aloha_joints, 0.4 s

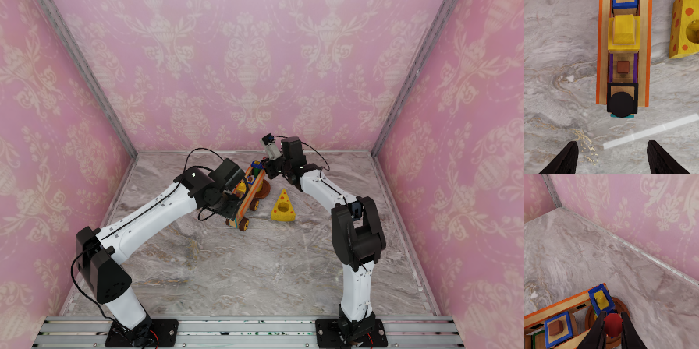R joints 20 114 90 -7 -18 -10, 523 -59 186, 66 56 -50, 65 -76 0, 14. L joints -43 101 98 -68 -14 -18, 319 70 195, 40 -3 -92, -36 -92 -12, 64. Camera -114 -57 872, 64 1 -77, 0 -100 -1
[-0.743, 1.756, 1.706, -1.185, -0.250, -0.306, 0.69, 0.355, 1.990, 1.570, -0.124, -0.306, -0.175, 0.16]

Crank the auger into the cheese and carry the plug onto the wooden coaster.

[-0.758, 1.674, 1.763, -1.213, -0.224, -0.313, 0.70, 0.355, 1.990, 1.570, -0.124, -0.306, -0.175, 0.00]
